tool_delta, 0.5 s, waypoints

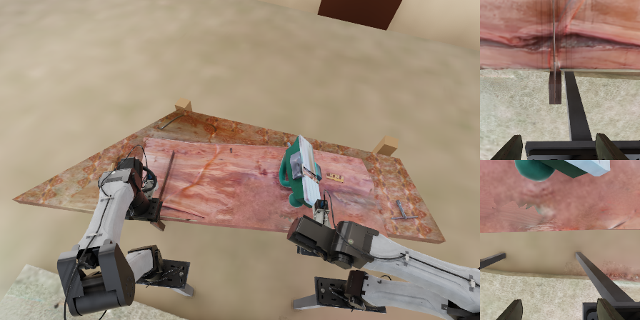R 229 735 194, 4 93 37, 99 0 -11, 62. L -284 793 278, 0 100 -3, 100 0 -9, 61. Camera 872, 2 84 54, 100 -2 0

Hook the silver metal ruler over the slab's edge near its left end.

R500500500500500500501 L502496487501501501501
